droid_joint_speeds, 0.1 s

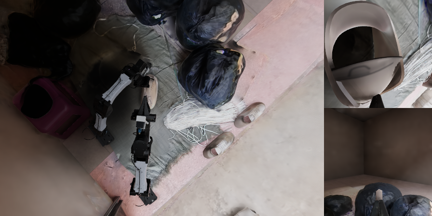R joints 47 112 140 -4 0 -1, 359 139 649, 62 67 41, 73 -68 1, 2. L joints 15 121 108 -70 29 -31, 443 285 138, 23 -43 -87, 63 -61 47, 0. Camera 329 -10 1489, 7 9 -99, 79 -61 0

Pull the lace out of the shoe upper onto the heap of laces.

[-0.01, 0.01, 0.03, -0.02, -0.01, 0.00, 1.00, 0.00, 0.00, 0.00, 0.00, 0.00, 0.01, 1.00]
